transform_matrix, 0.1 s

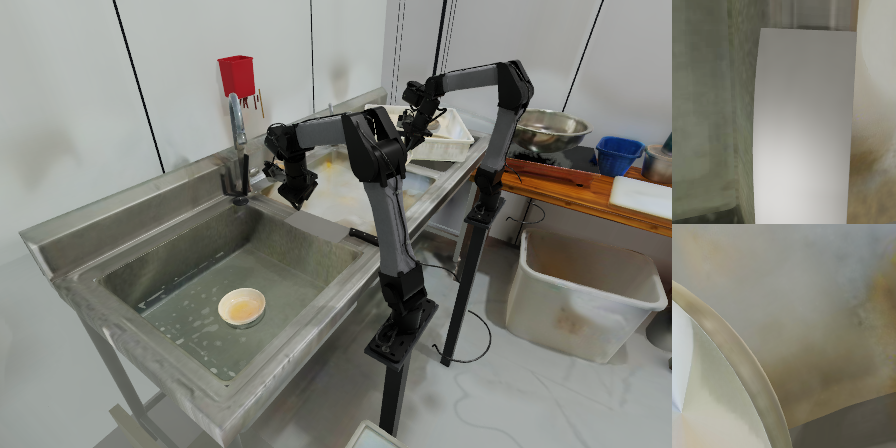R 318 -324 212, 29 18 -94, -48 -82 -31, 6. L 412 167 190, 23 -33 -91, 1 -94 35, 40. Camera -193 848 707, 48 -68 -55, -82 -58 0
right matrix: 0.825 -0.482 0.295 0.318 -0.543 -0.820 0.180 -0.324 0.154 -0.309 -0.938 0.212; gripper: 0.006
left matrix: 0.974 0.011 0.228 0.412 0.089 -0.938 -0.334 0.167 0.211 0.346 -0.914 0.190; gripper: 0.040

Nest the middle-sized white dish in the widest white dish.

right matrix: 0.831 -0.462 0.310 0.311 -0.536 -0.814 0.224 -0.346 0.149 -0.352 -0.924 0.242; gripper: 0.000
left matrix: 0.983 -0.008 0.183 0.413 0.055 -0.940 -0.338 0.204 0.174 0.342 -0.923 0.158
